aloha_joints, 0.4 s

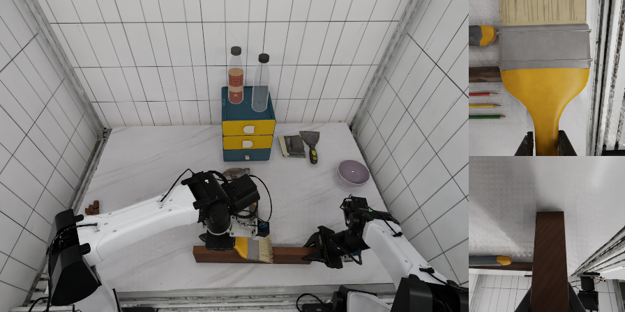R joints -10 66 33 -62 -40 80, 152 -225 65, 4 64 -77, -100 4 -2, 22. L joints -60 100 90 -74 3 32, 162 5 150, 0 -12 -99, -100 5 -1, 20. Camera -93 -14 805, 64 -1 -77, -2 -100 0
[-1.045, 1.740, 1.567, -1.298, 0.051, 0.562, 0.21, -0.179, 1.159, 0.582, -1.076, -0.690, 1.391, 0.23]

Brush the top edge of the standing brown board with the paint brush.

[-1.136, 1.945, 1.797, -1.259, 0.081, 0.444, 0.00, -0.179, 1.168, 0.581, -1.093, -0.695, 1.398, 0.00]
